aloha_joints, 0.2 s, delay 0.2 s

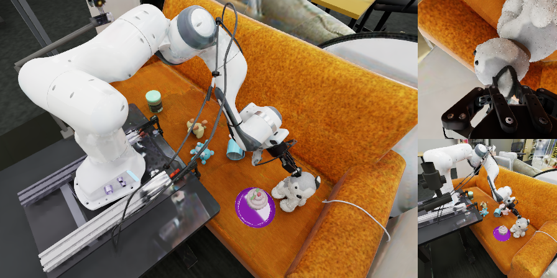R joints 20 84 -44 -96 -69 166 122, 546 -358 192, 16 -84 -52, 72 46 -52, 31. Camera 1 -451 1056, 35 43 -83, 78 -63 0
[0.348, 1.464, -0.767, -1.674, -1.210, 2.889, 2.131, 0.35]

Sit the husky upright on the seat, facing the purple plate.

[0.317, 1.412, -0.740, -1.676, -1.228, 2.861, 2.088, 0.00]
